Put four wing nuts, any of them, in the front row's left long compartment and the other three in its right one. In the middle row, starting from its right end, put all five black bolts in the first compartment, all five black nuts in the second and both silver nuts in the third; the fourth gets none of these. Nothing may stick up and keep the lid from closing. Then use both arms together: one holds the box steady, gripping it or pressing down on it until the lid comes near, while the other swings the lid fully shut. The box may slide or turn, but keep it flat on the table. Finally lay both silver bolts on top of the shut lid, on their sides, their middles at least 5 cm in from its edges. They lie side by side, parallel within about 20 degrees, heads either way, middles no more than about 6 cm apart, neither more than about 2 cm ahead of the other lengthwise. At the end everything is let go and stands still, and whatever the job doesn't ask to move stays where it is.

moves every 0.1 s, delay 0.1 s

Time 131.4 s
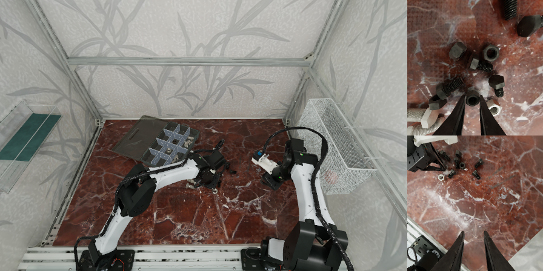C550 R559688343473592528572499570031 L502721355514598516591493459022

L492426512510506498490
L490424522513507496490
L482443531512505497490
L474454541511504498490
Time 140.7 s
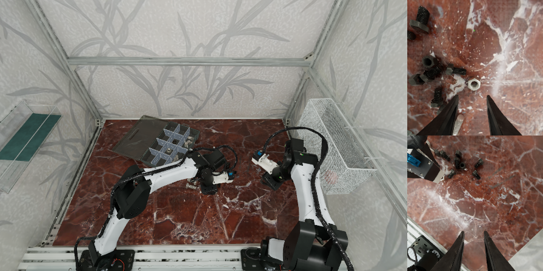C550 R559688343473592528572499570031 L508716349526597504517500401044

L507508500500503499500
L507508500500503498500
L507506500500502498500
L507505501500502498500
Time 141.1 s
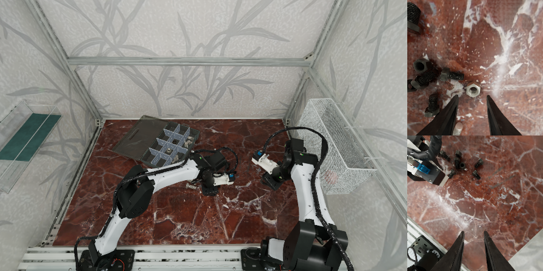C550 R559688343473592528572499570031 L509719348525597504516500401044

L507506501
L506507501
L506506501
L505504500
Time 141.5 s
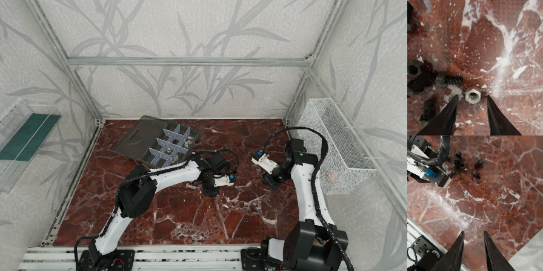C550 R559688343473592528572499570031 L510722349525597504515500401044

L505501500
L504500500
L504500500
L504500500
L504500500
L504500500
L504500500
L504500500
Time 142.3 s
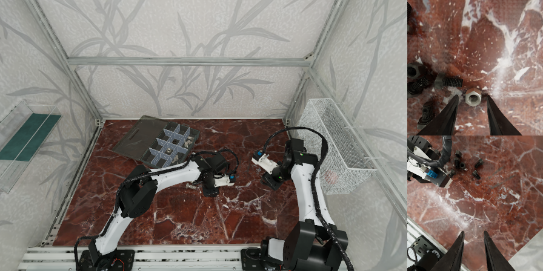C550 R559688343473592528572499570031 L510722349526596504515500401044

L502500499
hold
L501500500500501499460
L501500499500501500460
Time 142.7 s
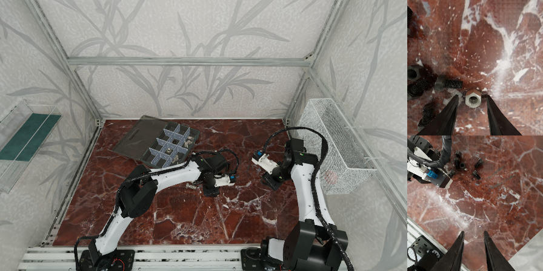C550 R559688343473592528572499570031 L511722349527596504514500401024

L500501499500500500476
L500501499500500500478
L499501499500500500478
L499500499499500501478
